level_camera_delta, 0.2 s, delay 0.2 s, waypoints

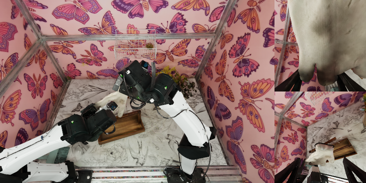R -48 454 395, -37 65 67, 84 54 -6, 95. L -208 580 360, -19 48 86, 53 78 -32, 69. Camera 885, -1 77 63, 100 1 0

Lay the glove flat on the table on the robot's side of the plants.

R496505501499500498500 L504484503507498495459
